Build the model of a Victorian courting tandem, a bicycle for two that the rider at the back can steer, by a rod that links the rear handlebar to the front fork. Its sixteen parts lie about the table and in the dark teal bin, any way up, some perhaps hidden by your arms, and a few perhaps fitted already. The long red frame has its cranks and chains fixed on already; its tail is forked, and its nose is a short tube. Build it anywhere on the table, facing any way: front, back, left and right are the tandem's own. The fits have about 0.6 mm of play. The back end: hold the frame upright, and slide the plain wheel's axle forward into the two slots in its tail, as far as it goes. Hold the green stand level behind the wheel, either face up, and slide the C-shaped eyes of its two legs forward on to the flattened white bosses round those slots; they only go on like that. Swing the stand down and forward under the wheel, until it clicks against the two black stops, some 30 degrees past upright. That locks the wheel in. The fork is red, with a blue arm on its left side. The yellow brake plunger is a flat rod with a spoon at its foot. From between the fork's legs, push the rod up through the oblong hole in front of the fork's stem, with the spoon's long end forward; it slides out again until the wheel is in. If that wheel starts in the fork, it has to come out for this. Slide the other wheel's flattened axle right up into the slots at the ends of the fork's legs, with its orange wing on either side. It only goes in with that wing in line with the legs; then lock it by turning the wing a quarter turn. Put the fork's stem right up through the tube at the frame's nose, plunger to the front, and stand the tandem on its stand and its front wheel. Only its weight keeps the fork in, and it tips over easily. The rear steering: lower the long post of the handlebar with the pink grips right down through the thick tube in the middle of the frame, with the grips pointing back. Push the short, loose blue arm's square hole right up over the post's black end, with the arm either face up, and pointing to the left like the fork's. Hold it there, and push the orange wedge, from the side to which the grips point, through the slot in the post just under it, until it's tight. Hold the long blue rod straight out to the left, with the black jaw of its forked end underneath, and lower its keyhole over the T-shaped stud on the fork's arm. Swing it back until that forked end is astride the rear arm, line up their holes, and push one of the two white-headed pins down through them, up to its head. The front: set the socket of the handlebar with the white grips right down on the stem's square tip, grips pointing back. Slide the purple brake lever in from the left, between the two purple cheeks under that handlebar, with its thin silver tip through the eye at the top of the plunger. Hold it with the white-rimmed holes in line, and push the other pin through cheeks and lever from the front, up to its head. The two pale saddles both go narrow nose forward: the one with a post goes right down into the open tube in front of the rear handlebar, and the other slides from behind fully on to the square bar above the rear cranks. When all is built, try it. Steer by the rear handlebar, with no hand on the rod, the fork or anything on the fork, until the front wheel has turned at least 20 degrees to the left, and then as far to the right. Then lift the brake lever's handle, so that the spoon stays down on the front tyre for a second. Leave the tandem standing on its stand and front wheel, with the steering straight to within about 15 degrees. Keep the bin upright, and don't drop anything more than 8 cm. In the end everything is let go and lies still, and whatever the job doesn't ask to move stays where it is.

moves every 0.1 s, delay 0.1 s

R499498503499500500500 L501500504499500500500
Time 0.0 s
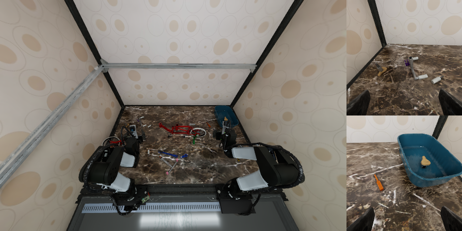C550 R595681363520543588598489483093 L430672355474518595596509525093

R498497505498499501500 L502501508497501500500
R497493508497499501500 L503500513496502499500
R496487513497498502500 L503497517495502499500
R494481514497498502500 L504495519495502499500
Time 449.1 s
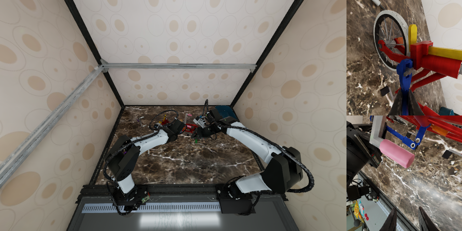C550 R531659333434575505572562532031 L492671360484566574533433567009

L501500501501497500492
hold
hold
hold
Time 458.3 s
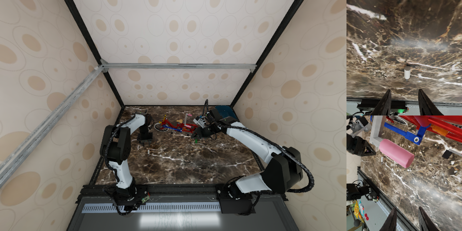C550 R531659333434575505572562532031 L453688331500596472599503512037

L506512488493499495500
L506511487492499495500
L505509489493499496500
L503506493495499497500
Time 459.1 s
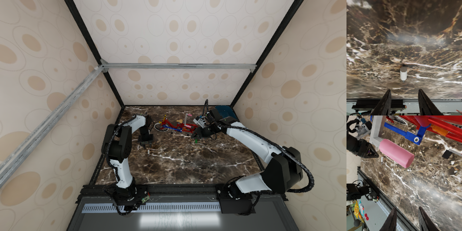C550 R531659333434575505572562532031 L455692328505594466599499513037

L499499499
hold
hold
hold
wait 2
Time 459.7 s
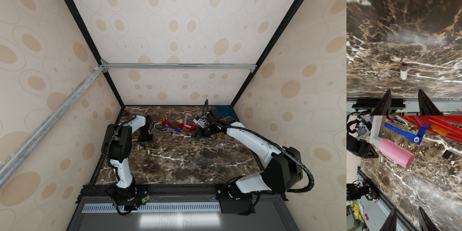C550 R531659333434575505572562532031 L455691328505594465599499513037

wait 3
L500506499
L500512497
L500517495501501499500
L501520496
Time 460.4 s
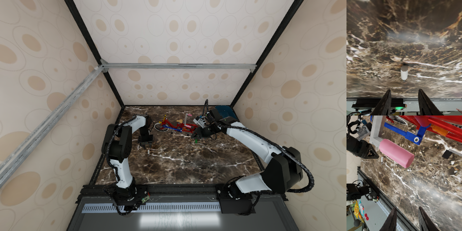C550 R531659333434575505572562532031 L454693326505593464599500513037

L502517499
L503515501503500499500
L503514501503500499500
L503512501
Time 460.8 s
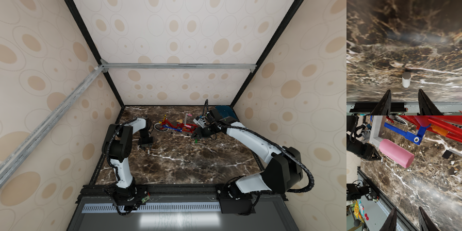C550 R531659333434575505572562532031 L454697325505593464599500513037

L503512500
L503512500
L503512499
L503510500
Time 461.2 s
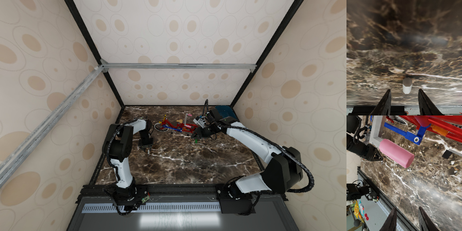C550 R531659333434575505572562532031 L454699324505593464599499513037

L503507501
L503505501
L503505501
L503504501
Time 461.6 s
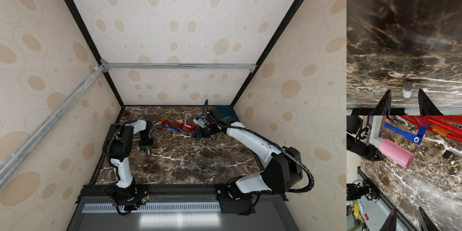C550 R531659333434575505572562532031 L454700324505593465599499513037

L503504500
L503503500
L503502500
L502501501
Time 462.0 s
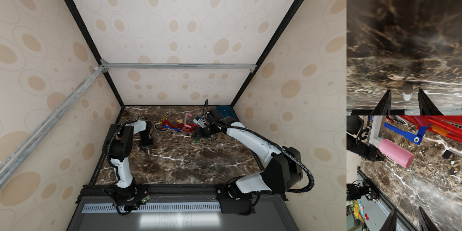C550 R531659333434575505572562532031 L454701324505594465599499513037

L502500500
hold
hold
hold
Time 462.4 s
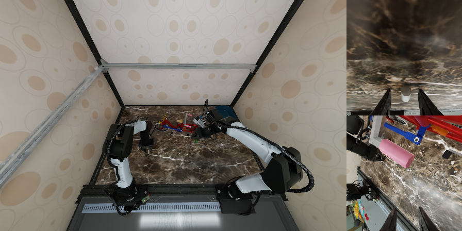C550 R531659333434575505572562532031 L455701324506594466599498513037

L500500500500500500463
L500500500500500500463
L500500500500500500483
L500500500500500500490
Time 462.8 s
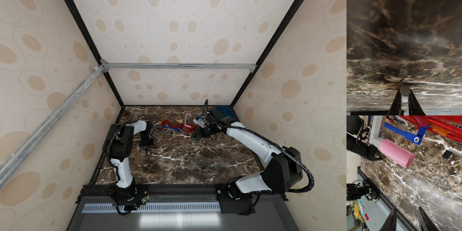C550 R531659333434575505572562532031 L455701324506594466599498513010

L500500500500500500490
L500500500500500500490
L500495500
L500490500
L500484500
L500477500
L500472502
L500469503
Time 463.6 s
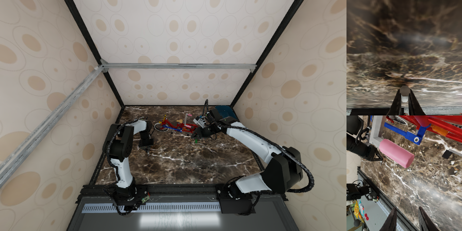C550 R531659333434575505572562532031 L455699324506593464599499513010

L500474502
L500480501
L500486500
L500487501
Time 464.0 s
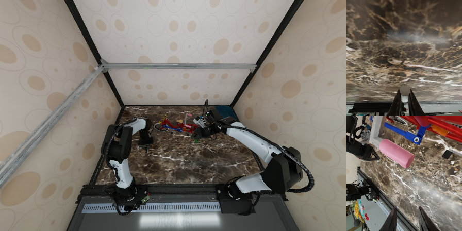C550 R531659333434575505572562532031 L455696324506593464599499513010

L500488502
L500488503
L500489503
L500493502
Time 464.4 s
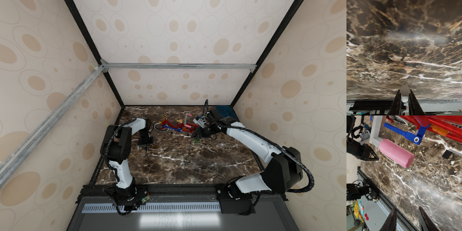C550 R531659333434575505572562532031 L455693324506594465599498513010

L500497500
hold
hold
hold
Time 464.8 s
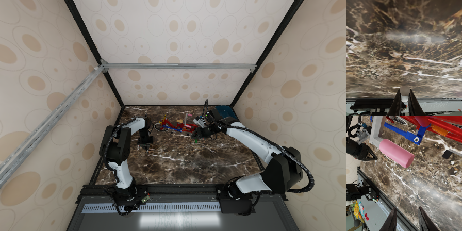C550 R531659333434575505572562532031 L455692324506594466599498513010

hold
R503497504499502502500 L503499502502502498490
R505493507498504503500 L506498504504503497490
R508489511497507505500 L509495506507506494490
R510485515496510506500 L512494508509509492490
R511481516495511507500 L516492510512511490490
R510480516495510508500 L518493510513513490490
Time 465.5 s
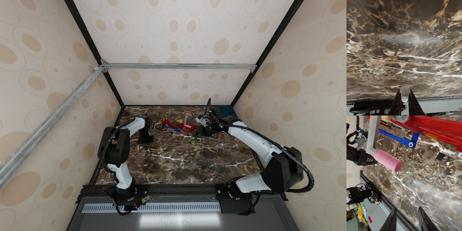C550 R534658336432573508572564526031 L457690326509595470599493509010

R509481513495509508500 L521492510515515488490
R508484511495508507500 L522491511516517487490
R504489506496505505500 L523489512518518487490
R501491503497503504500 L524488512519518487490
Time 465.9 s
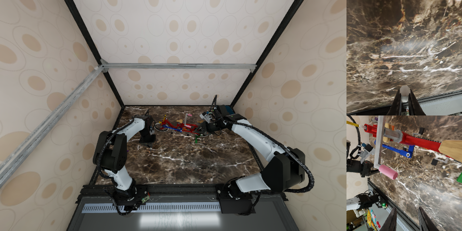C550 R538653340429569513570569517031 L463685328517597483598482493011

R499494501497501503500 L525487512519519487490
R500494501498501503500 L526486514520519487490
R500495502498501503500 L527486515520520487490
R500495502 L527486515521520487490
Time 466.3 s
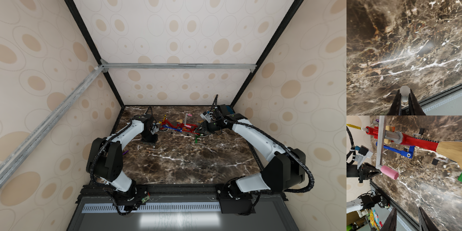C550 R538653340428569512570570515031 L470679329526597495593474473011

R499496502 L528485516521520487490
R499498501 L529484518522520487490
L531483520522520487490
L532483521523520487490
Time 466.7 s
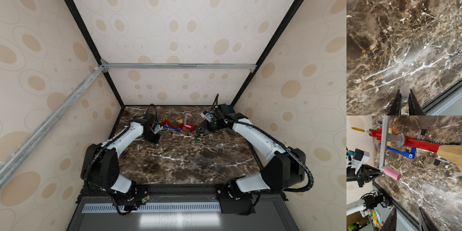C550 R538651341427567512568572514031 L476674331535593505584471454011

L533483522524520487490
L534482524524520487490
L537481526525520486490
L539479529526520486490
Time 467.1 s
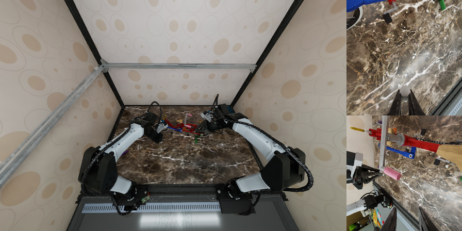C550 R538652341427567512568572514031 L484670334546588513572472436011

L541479531527520486490
L543479533527520486490
L545480536527520486490
L548482539527520486490
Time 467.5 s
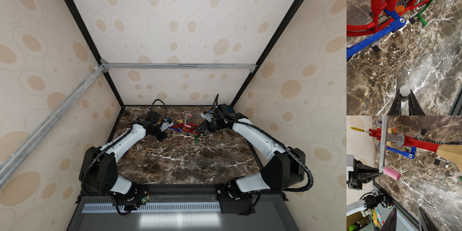C550 R538652341427567512568572514031 L493667338555581518559477423011

L548482540527520486490
L548480539528519485490
L546479536527518485490
L543478533526517486490
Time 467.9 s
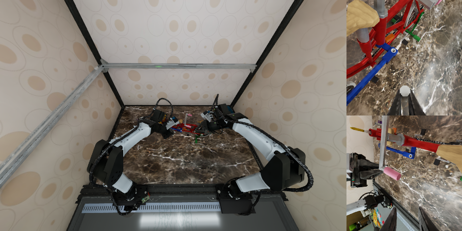C550 R538652341427567512568572514031 L505666346567572521542487410011

L540479530524515487490
L537479528523514488490
L532480524521512489490
L529482522520511489490
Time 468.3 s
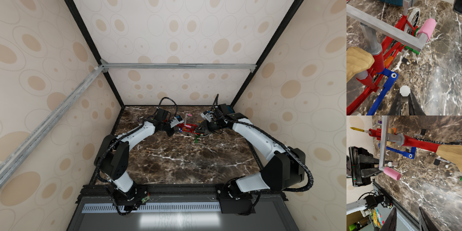C550 R538652341427567512568572514031 L513664350573564521531495405011

L525483519518509490490
L523484518517508491490
L519488516515507492490
L516491516514506492490
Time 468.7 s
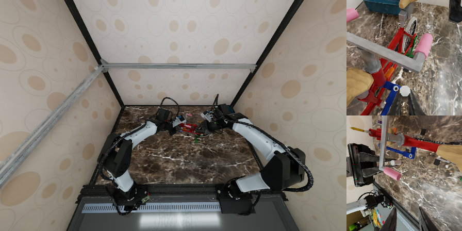C550 R538652341427567512568572514031 L516663352576561521527500404011

L513493515512505493490
L510496513511504494490
L508499512510504494490
L507502511509503495490
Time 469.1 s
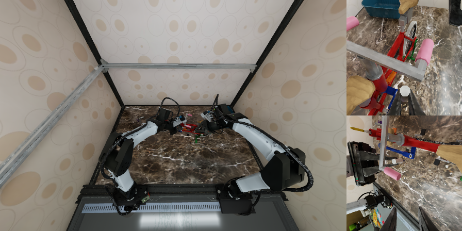C550 R538652341427567512568572514031 L517663353578558522525503403011

L506504510508503495490
L506504509508503496490
L506501510508503496490
L507499510508503495490
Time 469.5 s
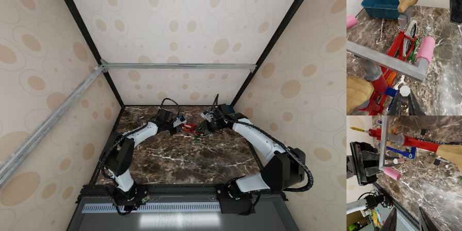C550 R538652341427567512568572514031 L518664353578558522524504403011

L507499510508503495490
L507499509508503496490
L506498508507502496490
L504495508507501496490
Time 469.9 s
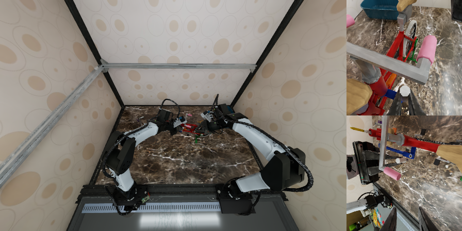C550 R538652341427567512568572514031 L518666354579557522523505403011

L504492507506501497490
L503493506504500498490
L501495505
L500496503
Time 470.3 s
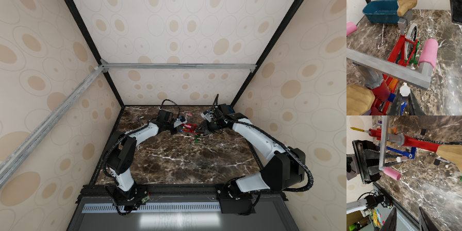C550 R538652341427567512568572514031 L519665355581554523522509403011

L500497502
L500498502
L500498502
L500498502
L500498502
L500498502
hold
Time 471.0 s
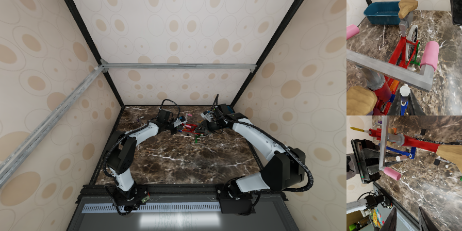C550 R538652341427567512568572514031 L520664355581553524522510403011

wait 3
L499503499
L498504500
L498505500
L498507500
L498507499499499500490
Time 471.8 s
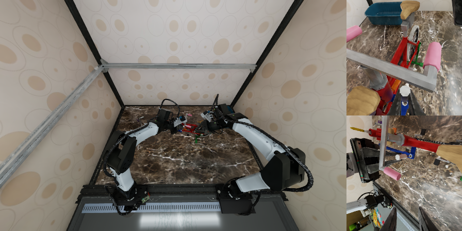C550 R538652341427567512568572514031 L519664356581553524522510403011

L498508499
L498507499
L499507498
L499508497
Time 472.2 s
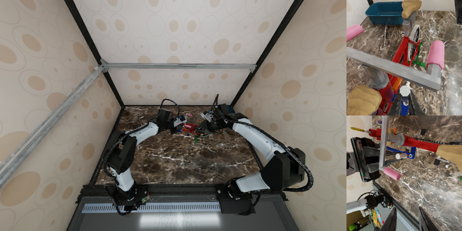C550 R538652341427567512568572514031 L519664356581553524523510403011

L499507497
L499507497
L499508497
L499507497
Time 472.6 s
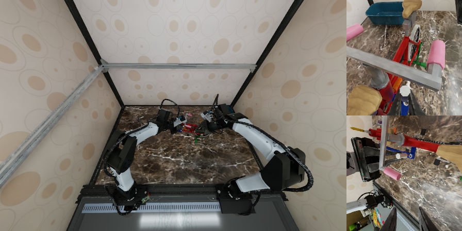C550 R538652341427567512568572514031 L519665356581553524523510403011

L499504498
hold
hold
hold
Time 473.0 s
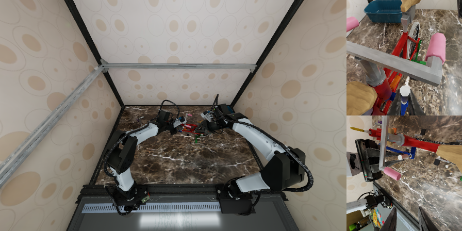C550 R538652341427567512568572514031 L519666356581553524523509403011

hold
L500501500
L500502500
L500502500
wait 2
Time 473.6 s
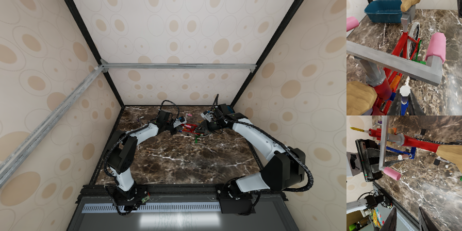C550 R538652341427567512568572514031 L519667356581553524523509403011

hold
L499503500
L499505500
L499505500
L499503501
hold
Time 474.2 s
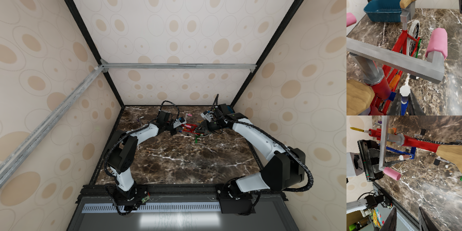C550 R538652341427567512568572514031 L519668355581553524523509403011

hold
L499503501
L498505501
L498508501
L498509500
L498509500
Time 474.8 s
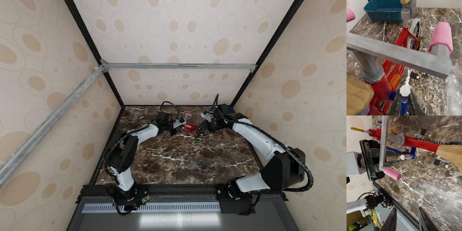C550 R538652341427567512568572514031 L518670356581554524523509403011

L498508501
L498505500
L499503500
hold
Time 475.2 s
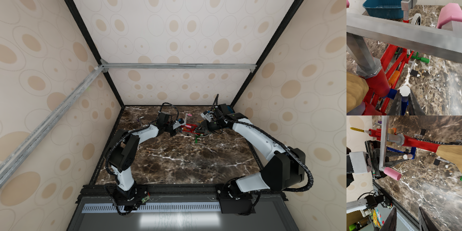C550 R538652341427567512568572514031 L518672356581554524524508403011

hold
L499500500500501500514
L499500500500501500511
L499500500500501500509
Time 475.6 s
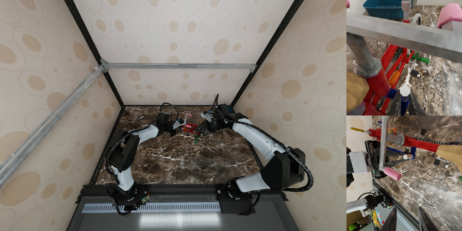C550 R538652341427567512568572514031 L518672356581554525524509403022

hold
hold
L501499498
L498498498
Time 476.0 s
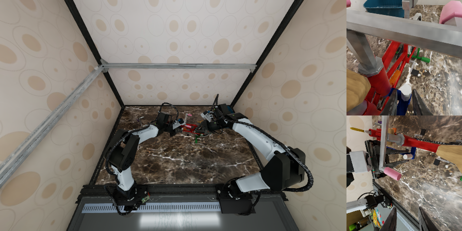C550 R538652341427567512568572514031 L518672356581553525524509403021

L495496497
L491494496
L489492495
L485488492
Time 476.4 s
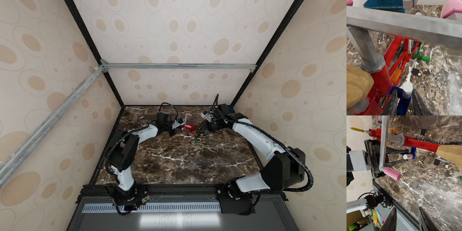C550 R538652341427567512568572514031 L516672356581553524523509403021

L483482490
L481477489
L481476489
L487482489
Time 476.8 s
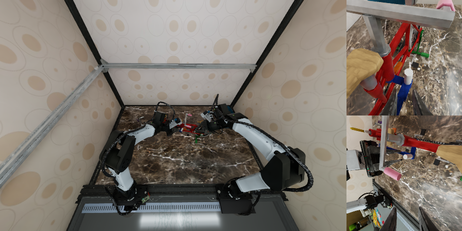C550 R538652341427567512568572514031 L511669356581554525524508403021

L493489490
L498493491
L498493492
L499493493
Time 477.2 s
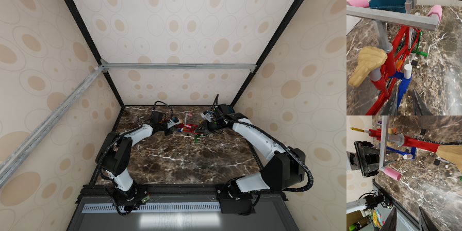C550 R538652341427567512568572514031 L509668355581554524523509403021

L499492493
L499492495
L500494497
L500497498
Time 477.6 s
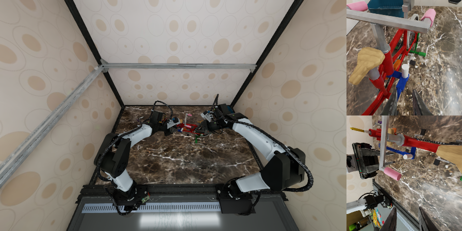C550 R538652341427567512568572514031 L508666353581553524523509403021

hold
hold
hold
hold
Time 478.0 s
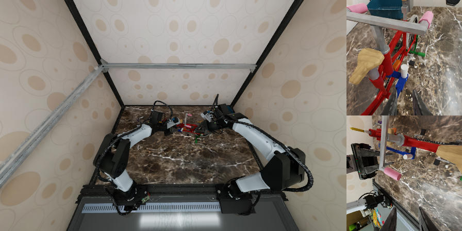C550 R538652341427567512568572514031 L508666353581554524523508403021

L493493500
L486487500
L476476498
L469468498501500501500
L465466499499498502521
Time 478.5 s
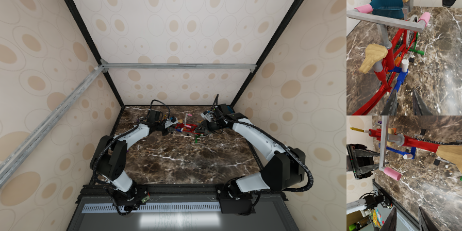C550 R538652341427567512568572514031 L503663352581554524524508403021

L464467500498496502521
L467476499496495502512
L467491504493490503500
L468500511490485504500
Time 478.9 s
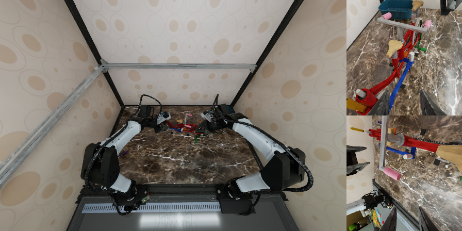C550 R538652341427567512568572514031 L491653353578556529530507405042

L467507519489480505500
L466510525489476506500
L466513529490474507500
L465516532490472507500
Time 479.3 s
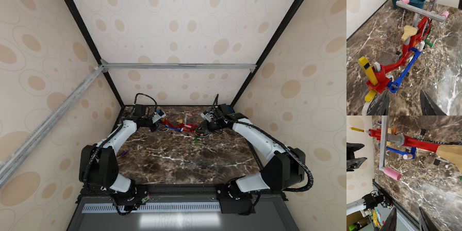C550 R538652341427567512568572514031 L483655356572561535543500410042

L465519534490471506500
L464522536491470506500
L464523537492469505500
L463522538494469505500
